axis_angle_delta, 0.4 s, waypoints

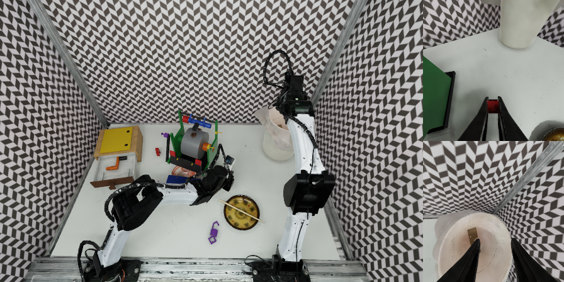R 556 -392 337, 75 -43 -50, -22 -88 43, 50. L 380 -137 67, 71 -51 -49, -58 -82 1, 15. Camera -103 -68 887, 63 2 -78, 1 -100 -1

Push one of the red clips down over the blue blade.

right position: 0.0 0.0 0.0; rotation: 0.76 -0.65 -0.08 0.1; gripper: 5.1
left position: -0.7 -0.3 -2.6; rotation: 0.31 0.43 -0.85 1.8; gripper: 0.0
